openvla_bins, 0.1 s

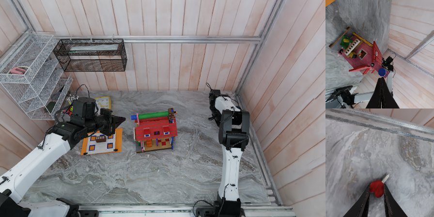R 354 93 1039, 47 55 69, 16 72 -68, 27. L -175 46 773, 62 -9 78, 10 -98 -20, 3. Camera 877, 0 -64 -77

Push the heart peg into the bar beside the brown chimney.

118 120 118 131 115 135 42 128 128 128 128 128 128 8
